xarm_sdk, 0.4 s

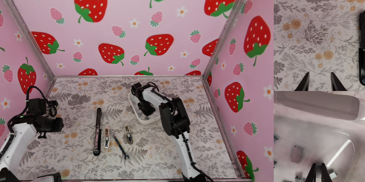R 414 -132 19, 7 -17 -98, -85 -53 3, 12. L 270 343 142, 41 0 -91, 1 -100 0, 39. Camera -121 -59 885, 64 0 -77, -1 -100 0
right.set_servo_cartesian([413.7, -131.6, 19.1, 178.3, -10.5, -57.6])
right.set_gripper_position(103)
left.set_servo_cartesian([270.2, 342.8, 142.0, 180.0, -24.1, 0.3])
left.set_gripper_position(347)

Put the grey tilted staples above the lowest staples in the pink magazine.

right.set_servo_cartesian([414.5, -108.2, 109.4, 182.3, -12.0, -53.6])
right.set_gripper_position(71)
left.set_servo_cartesian([270.3, 342.8, 142.0, 180.0, -24.2, 0.2])
left.set_gripper_position(352)
